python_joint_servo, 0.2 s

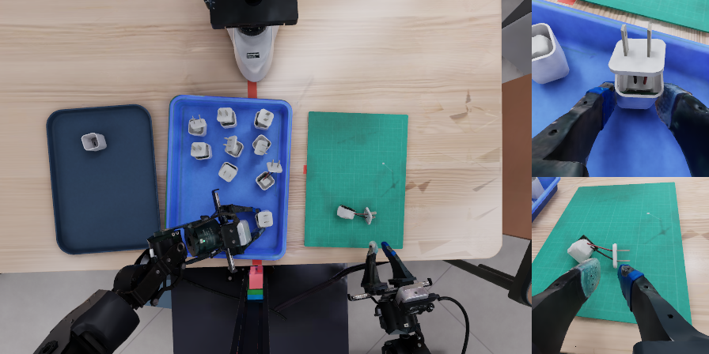R joints -24 44 -55 62 62 -3 67, 135 -242 68, 95 12 -30, 9 -99 -13, 18. L joints -15 -27 65 56 -3 -27 -24, 190 -9 24, 15 -85 -51, -98 -19 2, 31. Camera 298 -14 724, -3 -2 -100, -4 -100 2
right.servo_j([-0.417, 0.775, -0.956, 1.078, 1.083, -0.059, 1.178])
right.gripper.move(0.018)
left.servo_j([-0.256, -0.474, 1.142, 0.970, -0.061, -0.472, -0.417])
left.gripper.move(0.031)

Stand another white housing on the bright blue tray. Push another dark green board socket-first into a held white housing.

right.gripper.move(0.017)
left.servo_j([-0.256, -0.473, 1.142, 0.969, -0.061, -0.473, -0.418])
left.gripper.move(0.044)
